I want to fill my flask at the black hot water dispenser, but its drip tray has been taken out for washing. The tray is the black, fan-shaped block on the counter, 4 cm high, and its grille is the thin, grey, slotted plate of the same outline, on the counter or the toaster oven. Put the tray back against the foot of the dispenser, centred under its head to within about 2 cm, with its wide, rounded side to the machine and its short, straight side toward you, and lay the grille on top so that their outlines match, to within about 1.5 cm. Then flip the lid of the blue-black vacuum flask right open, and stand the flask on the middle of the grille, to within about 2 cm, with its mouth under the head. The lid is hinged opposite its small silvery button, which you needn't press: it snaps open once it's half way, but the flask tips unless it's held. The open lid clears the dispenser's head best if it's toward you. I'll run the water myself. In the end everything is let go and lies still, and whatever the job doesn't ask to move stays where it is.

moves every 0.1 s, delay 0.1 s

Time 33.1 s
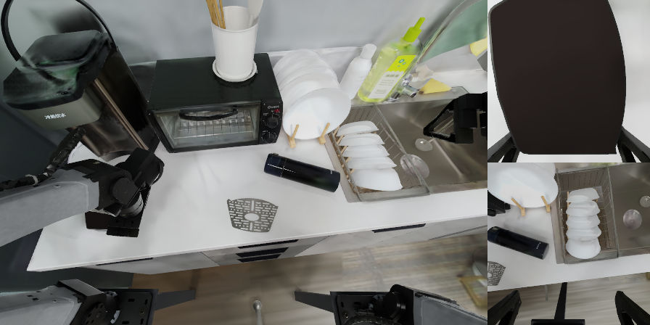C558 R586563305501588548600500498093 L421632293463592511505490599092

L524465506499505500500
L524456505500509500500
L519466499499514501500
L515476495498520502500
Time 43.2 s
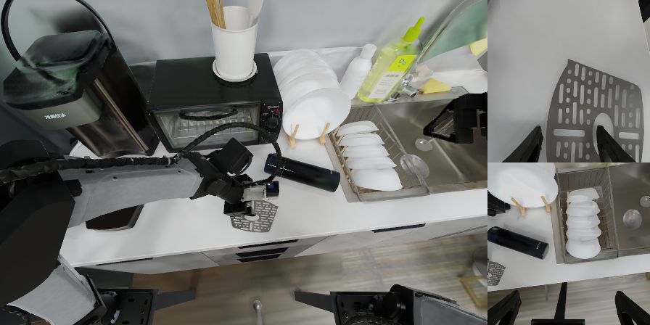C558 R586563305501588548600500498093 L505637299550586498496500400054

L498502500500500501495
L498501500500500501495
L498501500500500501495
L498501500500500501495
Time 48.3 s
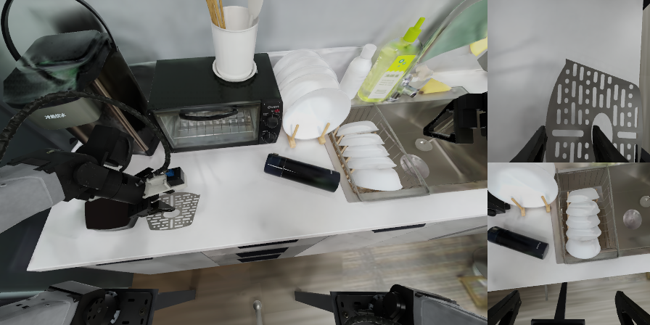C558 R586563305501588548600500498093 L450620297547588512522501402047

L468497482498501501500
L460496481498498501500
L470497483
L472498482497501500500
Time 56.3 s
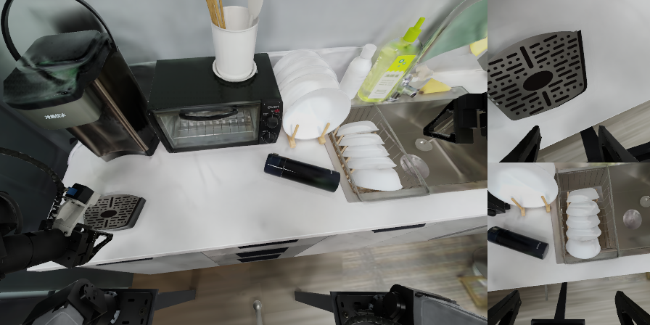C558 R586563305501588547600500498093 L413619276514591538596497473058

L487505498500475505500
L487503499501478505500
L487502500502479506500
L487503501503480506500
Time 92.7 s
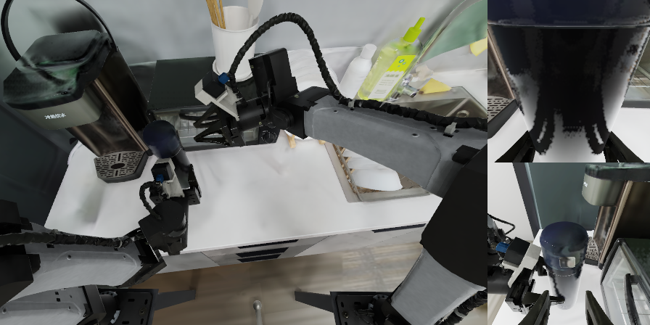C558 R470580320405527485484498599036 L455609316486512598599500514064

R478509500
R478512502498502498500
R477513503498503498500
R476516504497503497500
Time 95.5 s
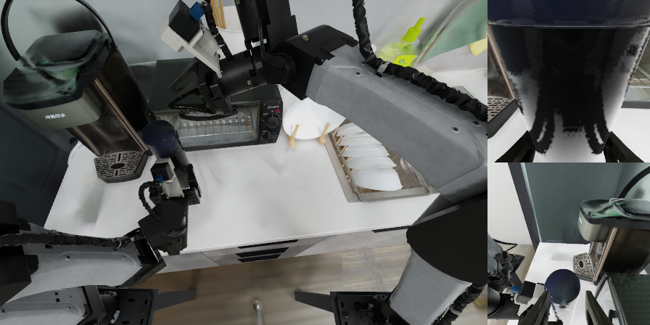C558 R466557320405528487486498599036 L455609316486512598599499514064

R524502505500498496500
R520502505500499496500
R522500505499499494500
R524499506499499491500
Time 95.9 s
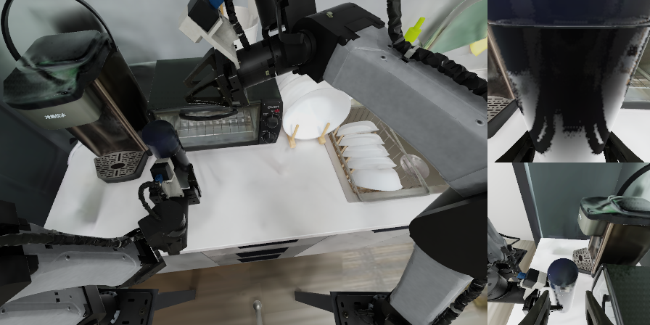C558 R473554321406531487485496599036 L455609316486511598599499514064

R517504506498499492500
R509521506494499492500
R502539505490499492500
R498540508490500493500
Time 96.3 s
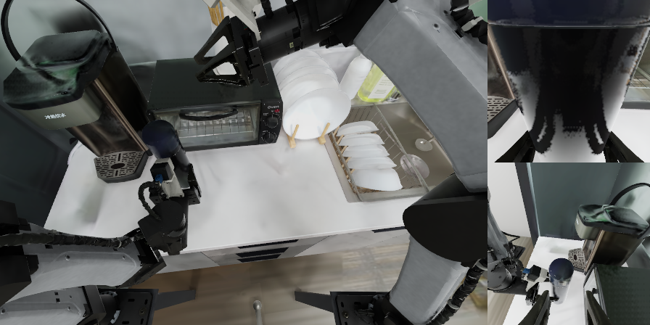C558 R479544321406533489485490598036 L455609316486511598599499514064

R497534509492500495500
R496529509494500496500
R497524507495500496500
R498517505496500497500
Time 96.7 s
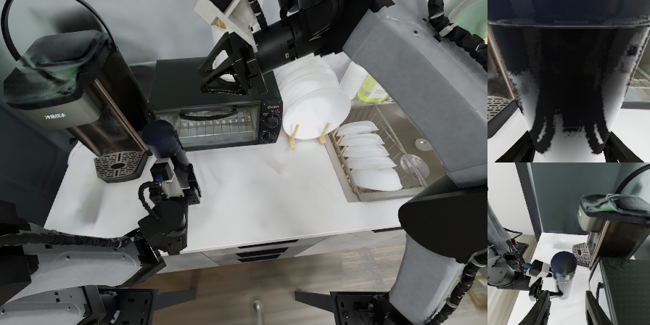C558 R479551322408536487485496599036 L455609316486511598599499514064

R499508502
hold
R500498500
R501497500
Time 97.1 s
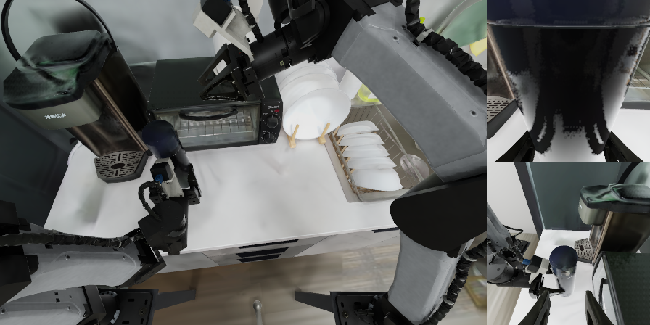C558 R478554323408538486484500599036 L455609316486512598599499514064

R500497500
R500497500
R500497500
R501498500
R500498500
R500497500
R500498500
R500512499500500502500
R501526498500500504500
R500536496500500506500
R497527497503500510500
R495503499507499511500
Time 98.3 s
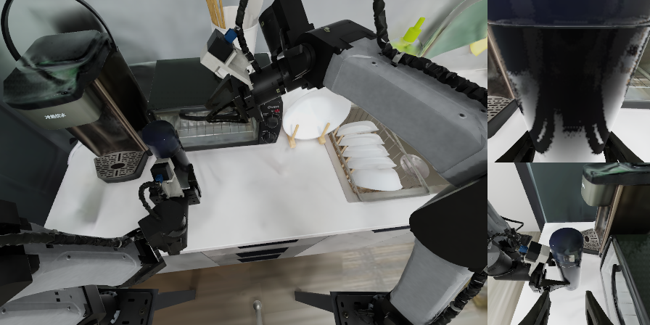C558 R479570322409539484485507599036 L455609316486512598599499514064

R493495500508499512500
R492493499508499511500
R494501496505499509500
R495498496503499507500
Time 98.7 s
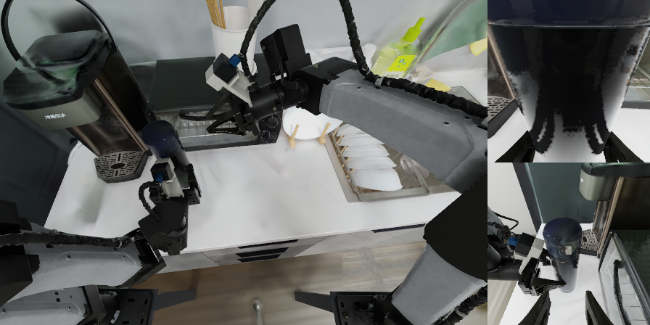C558 R478577322407534486486503599036 L455609316486512598599499514064

R492495495503498507500
R491493494503498506500
R491496493503498505500
R491498492502498504500
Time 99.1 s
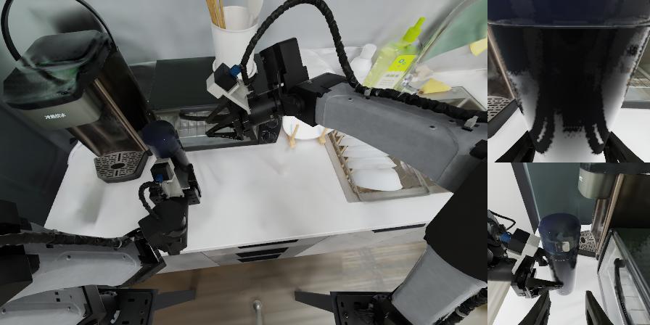C558 R476580323406531487486501599036 L455609316486512598599499514064

R492498493501499504500
R493499494501499503500
R493500495501499503500
R494500496
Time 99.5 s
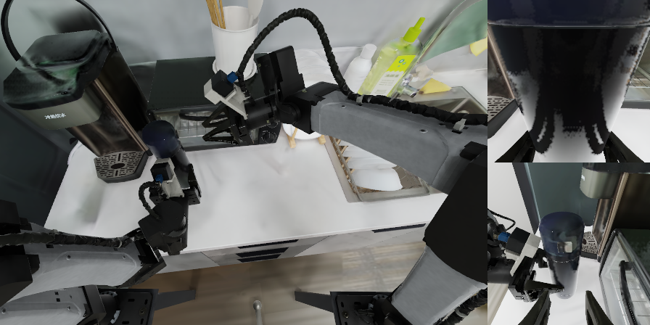C558 R475581322405529486486500599036 L455609316486512598599499514064

R495500496
R496500496
R496499496
R497499496
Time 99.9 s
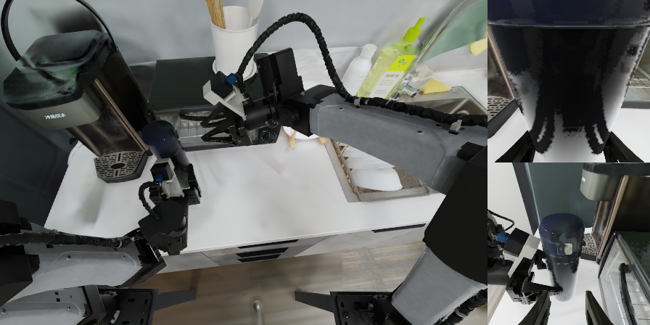C558 R474581322405528487485498599036 L455609316486512598599499514064

R497500496
R497500496
R498500496
R499499497
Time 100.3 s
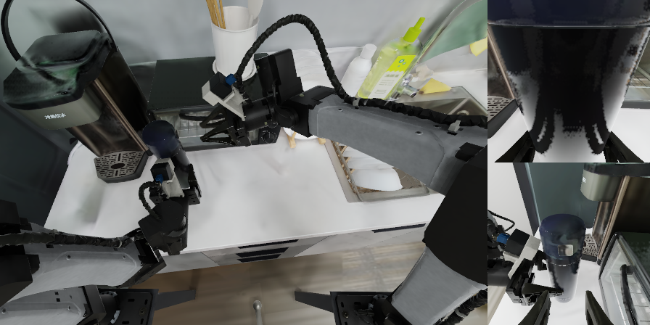C558 R473582321405528486485498599036 L455609316486512598599499514064

hold
R500498499
R500498499
R500498499
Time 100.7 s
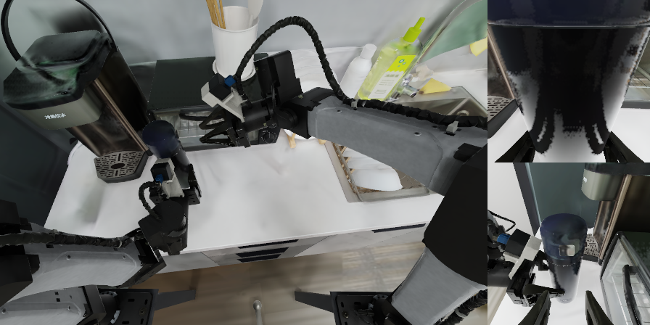C558 R473582321405528486485499599036 L455609316486512598599499514064

R500498499
R500498499
R500497499
R500498499
R500498500
R494499499
R488500498
R482501498
R479503500
R479504504
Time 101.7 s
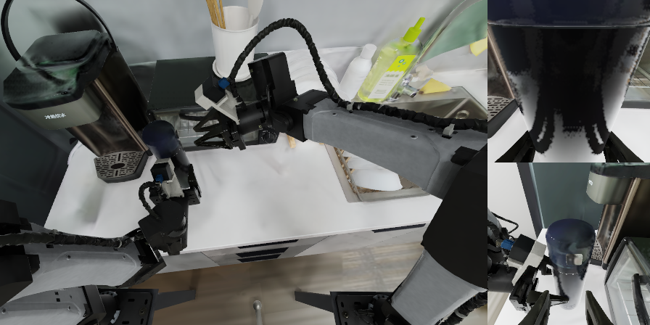C558 R470581318405527484483499598036 L455609316486512598599499514064

R478505507500503499500
R477506508499503499500
R477507507499503498500
R477507506499504498500
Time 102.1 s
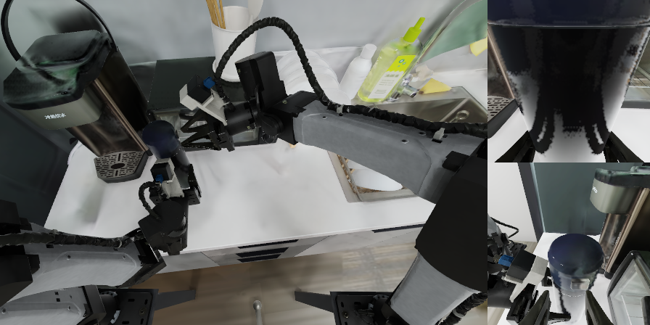C558 R464579316405526483482498598036 L455609316486512598599499514064

R478506506499504498500
R473505504499503499500
R467503501 L502500501
R462501497 L504500501
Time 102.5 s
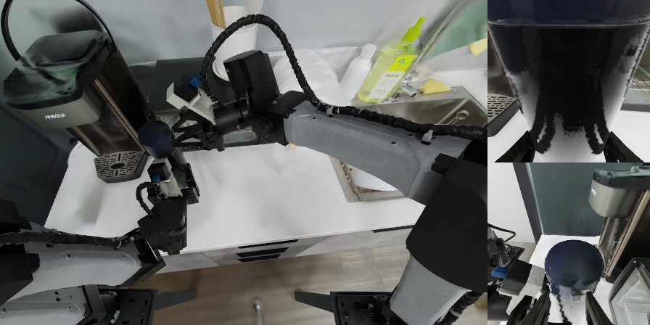C558 R459578316405526485484499599036 L453609316482511598598497518064

R460502494 L507500500499504502490
R460505492 L508500501499504502490
R461512492497502496500 L508500501499504502490
R466513494495502494500 L506499501499503501490
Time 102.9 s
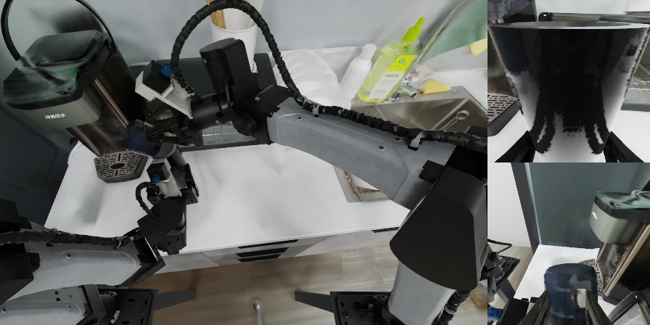C558 R449570313404523485483493598036 L453610316484512598599498516064

R471511497494503494500 L500497501
R484502505495504494500 L495496501501496498490
R495492511497505495500 L493494501502495497490
R503486514497504496500 L493493501503495496490
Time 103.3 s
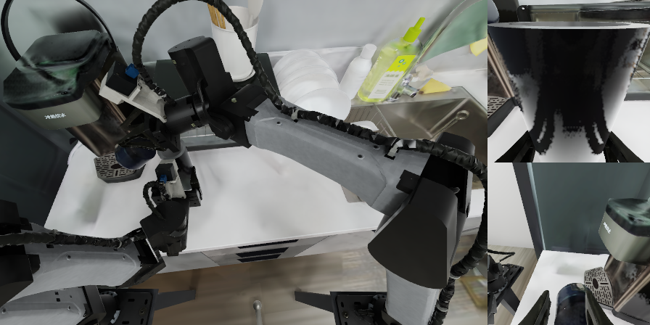C558 R441567309404524483481496598036 L456611316489514598599503510064

R506486514497504495500 L493493501503495497490
R519498518497503495500 L495494500502496497490
R531509521497503494500 L497495500502497497490
R542516525497503494500 L498496500502499497490
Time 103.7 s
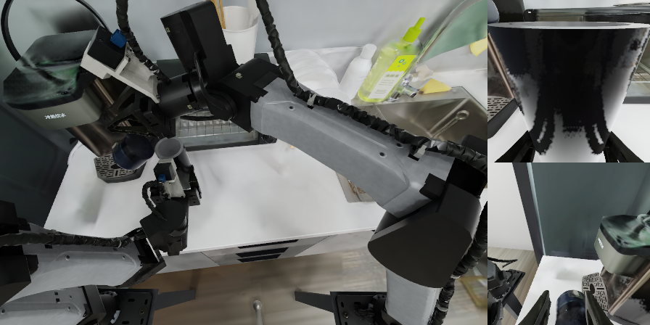C558 R443559310404524483482496598036 L455610316486513598599501514064

R535509518499502496500
R535495511
R538489509503499500500 L501502500
R543490508503498499500 L501503499
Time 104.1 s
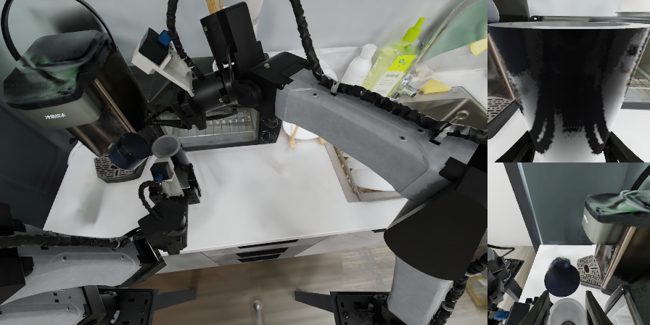C558 R454563317405528486486501599036 L455608316486512598599499515064

R534493508 L501503499
R534496510502500497500 L500504499
R531498508501499496500 L500504500
R530496506501499496500 L500504500
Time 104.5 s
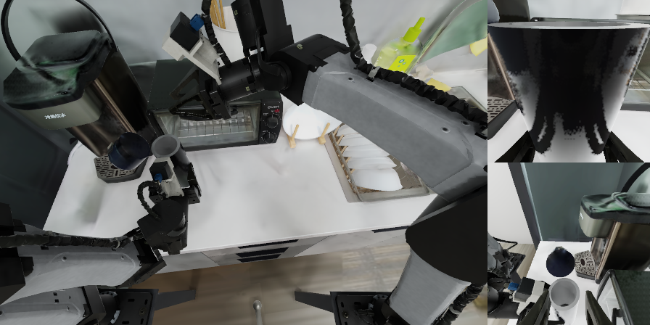C558 R465560320405529487486500599036 L455608316486511598599498515064

R527490505502498497500 L500504499
R523491505502499498500 L500503499
R525488505502499495500 L500503499
R527488506501499493500
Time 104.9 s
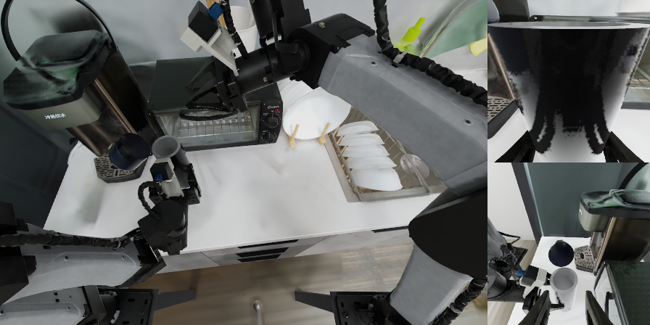C558 R472557321406532486485499599036 L455609316486512598599499514064

R521491505501499494500
R513509505498499494500
R505527503493499493500
R501528505493500494500
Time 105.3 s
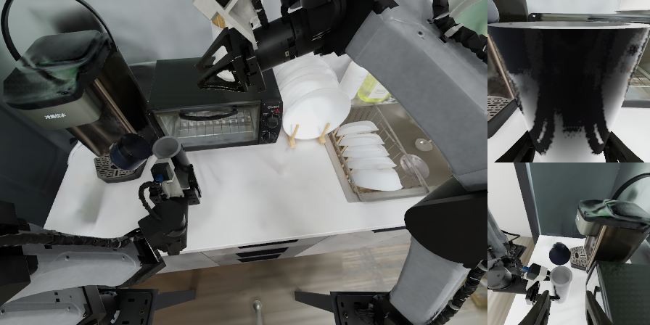C558 R478548322407534488485493599036 L455609316486512598599499514064

R500522506495500496500
R500519507497500496500
R500517506497500497500
R500511505498500498500
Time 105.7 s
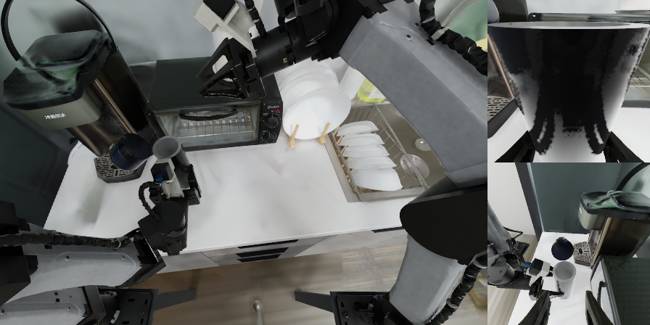C558 R478553322408536486484498599036 L455609316486512598599499514064

R501502502
R501496501
R501495500
R500495500
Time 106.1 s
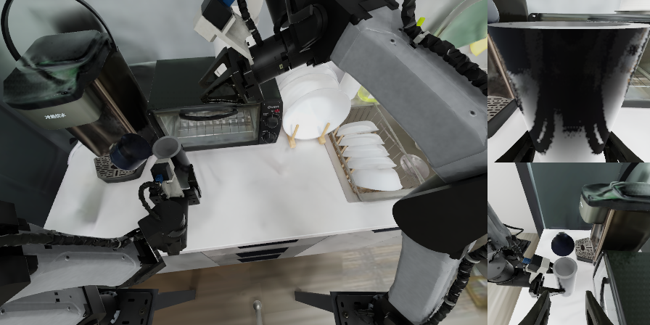C558 R478556323409538485484500599036 L455609316486512598599499514064

R500496500
R500496500
R500497500
R500497500
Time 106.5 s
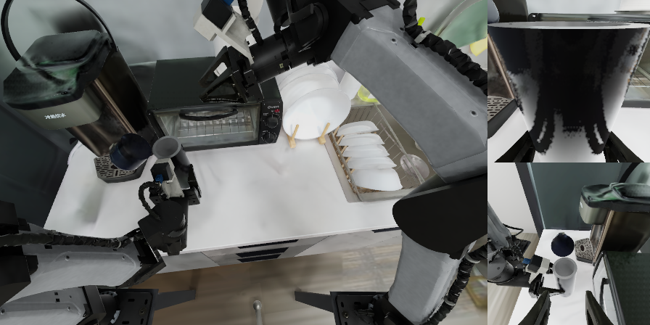C558 R478555323408537485484499599036 L455609316486512598599499514064

R500498500
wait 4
L485500496500494500490
L471500491500489500490
L457500488500484500490
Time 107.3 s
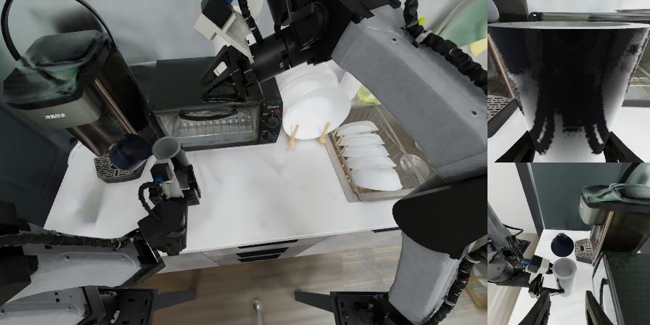C558 R478555323408537485484499599036 L454610315486512598599500515064

L461496490501485499490
L459496490501483499490
L458499488500482500490
L452501486499480501490
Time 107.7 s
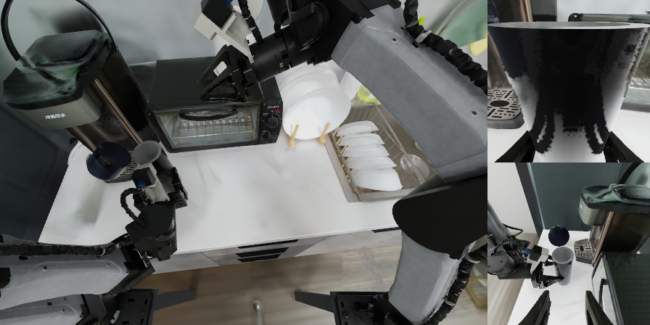C558 R478555323408537485484499599036 L443609312473512596596498527064

L447501486499477501490
L446502486498476502490
L451502487498478502490
L452499489497480503490
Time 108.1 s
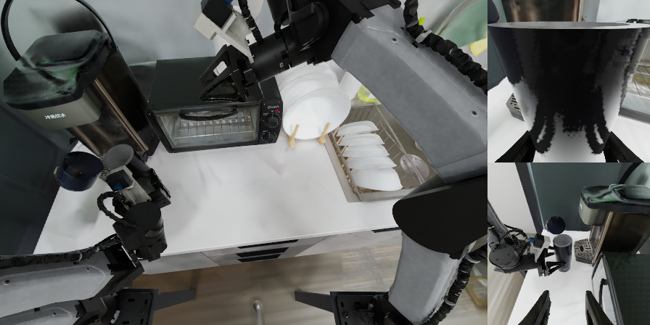C558 R478555323408537486484499599036 L429608310455512589589495546064

L451494492497482504490
L449490494497482504490
L461493495496487504490
L466494500494490504490
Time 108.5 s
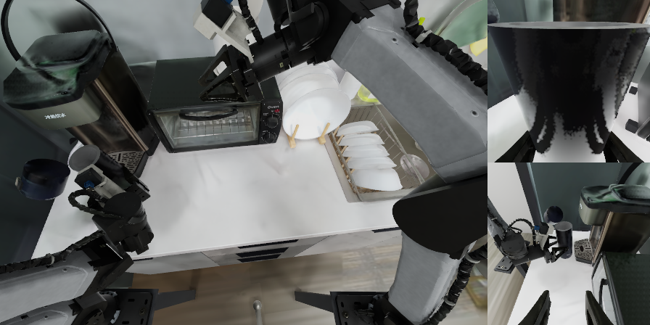C558 R478555323408537486484499599036 L414605308438510578577492563064

L466494505493493505490
L463492508494492504490
L477492508495496503490
L485491513498500502490
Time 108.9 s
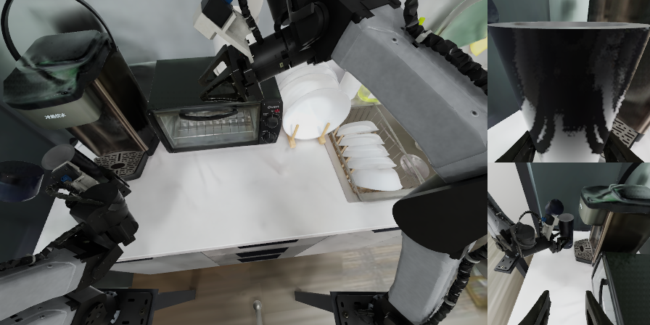C558 R478555323408537486484499599036 L401605308428512569569497572064

L488491517499501502490
L485491518
L487490518501500501490
L493488516
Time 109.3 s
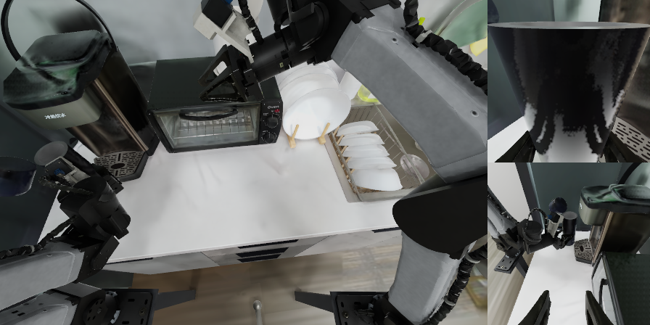C558 R478555323408537486484499599036 L395605310427514566567501574064

L495488516503501500490
L495489514503501501490
L494490514
L494490513503501501490
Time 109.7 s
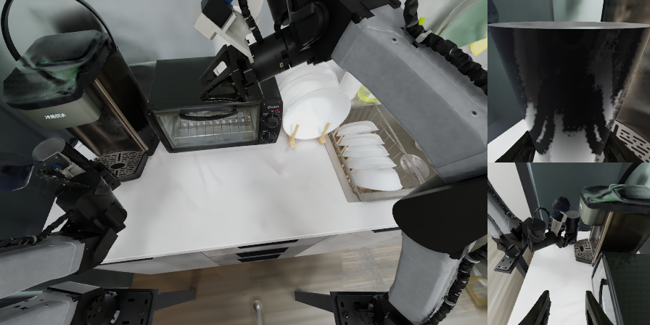C558 R478555323408537486484499599036 L393606312427514566567501574064

L494489514504501501490
L495488514504501500490
L497487512504501500490
L499487510504501500490
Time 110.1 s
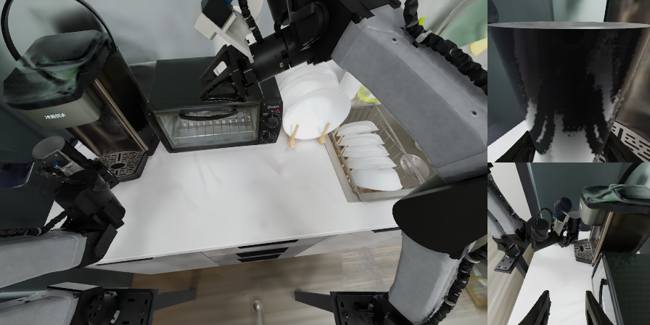C558 R478555323408537486484499599036 L391606314426515566567501574064

L500488508504501501490
L499488507503500501490
L499488507503500501490
L499489506503500501490
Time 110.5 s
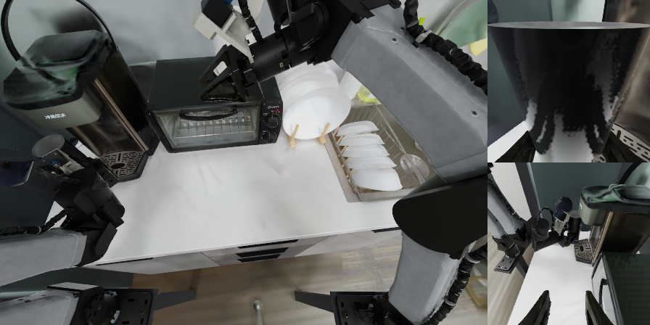C558 R478555323408537486484499599036 L391606315427514567567501574064

L499490506
L500493503
L500496502
L500498501
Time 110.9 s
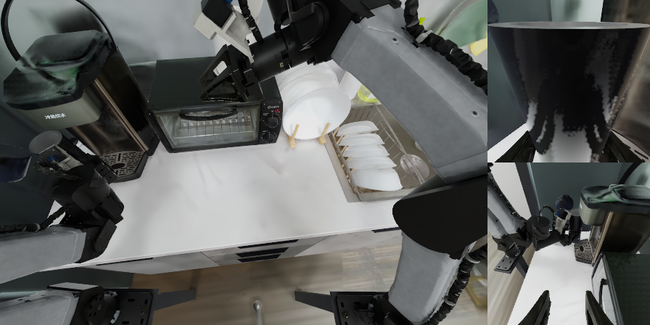C558 R478555323408537486484499599036 L391604316427512567567500574064

hold
hold
hold
hold
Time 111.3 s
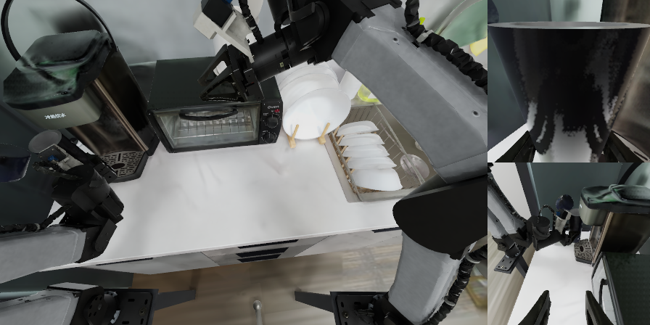C558 R478555323408537486484499599036 L391603317427512567568500574064

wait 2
L504501505
L507503510
L511504515499501500490
L512507515
L512507514
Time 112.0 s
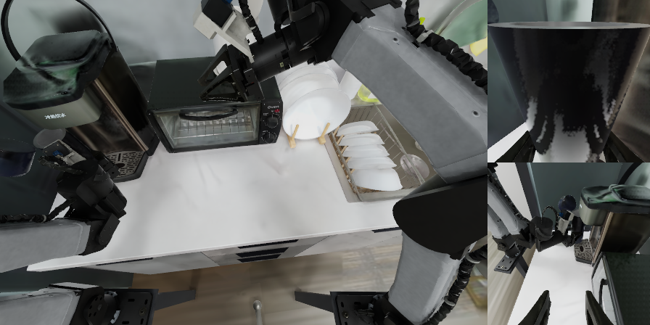C558 R478555323408537486484499599036 L392604320427512568568500573064

L511508512499500500490
L510509510499500500490
L509509508499501500490
L507508506
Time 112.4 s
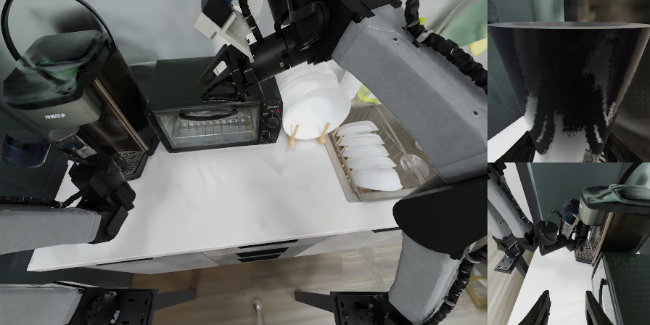C558 R478555323408537486484498599036 L396606325429513569570502571064

L505508504499501500490
L505509503499502500490
L505509502
L505510502498503500490
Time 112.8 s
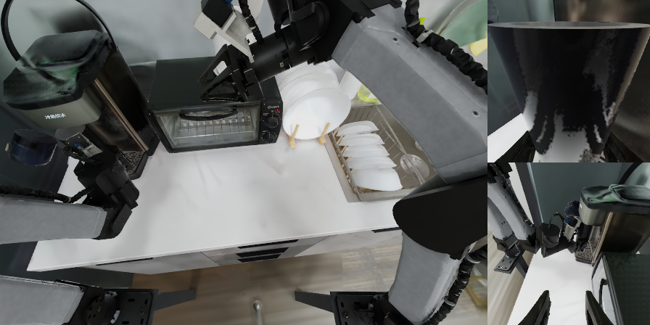C558 R478555323408537486484498599036 L397607327430513570571502571064

L505511502497503501490
L505510501497503501490
L504510500497503501490
L504508500498503501490
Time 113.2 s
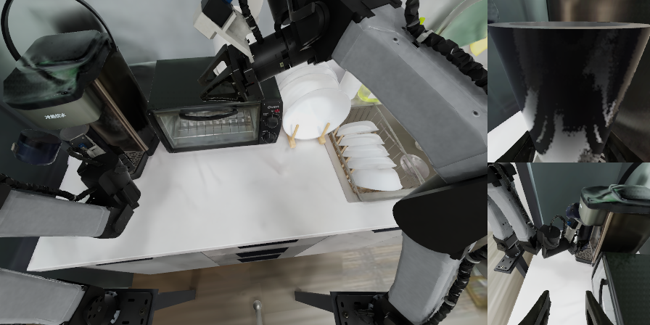C558 R478555323408537486484498599036 L397609328431513571572503569064

L503507499
L503507498497501501525
L502507497497501501525
L502509496496501500518
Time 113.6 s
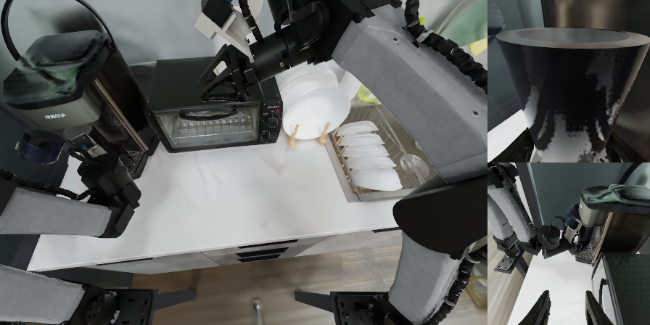C558 R478555323408537486484498599036 L398608329432511573573500568078

L501515493493500501500
L501518493491500501500
L500518493491500501500
L500516494492500501500
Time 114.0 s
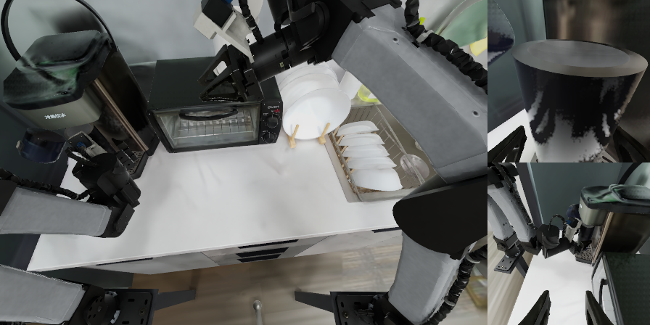C558 R478555323408537486484499599036 L398607329432510573573499568087

L501512496494500501500
L501507498497500500500
L500504499
L499502499
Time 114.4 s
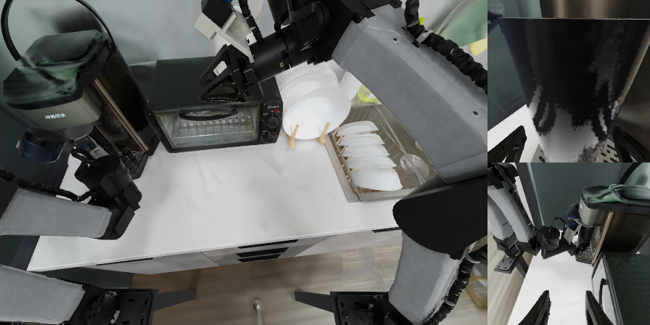C558 R478555323408537486484499599036 L398610328432514572573504568087

hold
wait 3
L507499493
L514497485500501499500
L521495479499503498500
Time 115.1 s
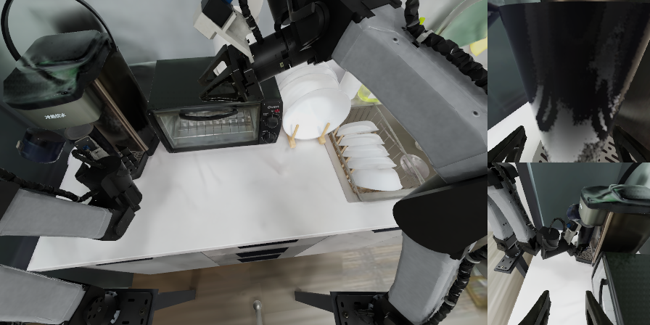C558 R478555323408537486484499599036 L399611327433515572574505568087

L521490477499504497500
L517487479499503496500
L513491481497503497500
L510494483495503498500
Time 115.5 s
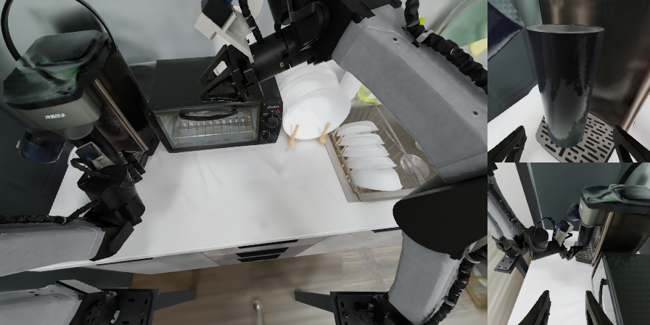C558 R478555323408537486484499599036 L407607321437516576578502563087

L509496484494503499500
L509495485493503499500
L509493485494503499500
L509490486494503499500
